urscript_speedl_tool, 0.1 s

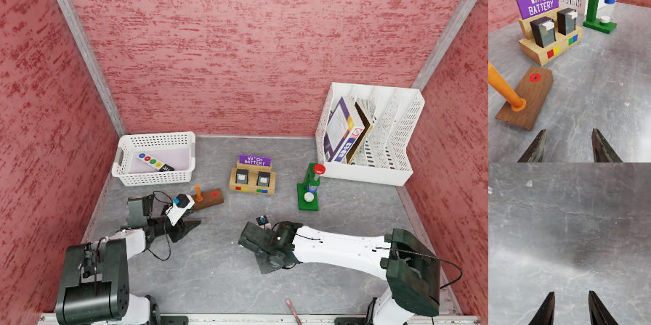R 104 817 306, 2 97 26, 94 -11 31, 37. L -144 804 436, 74 45 50, 56 0 -83, 45. Camera 884, 2 77 64, 100 -2 0

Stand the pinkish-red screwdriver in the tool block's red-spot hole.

speedl(in_tool([-0.149, 0.010, -0.008, 0.06, -0.44, -0.17]), a=5) # right
rq_move(157) # right
speedl(in_tool([0.000, 0.000, 0.000, 0.00, 0.00, 0.00]), a=5) # left
rq_move(132) # left
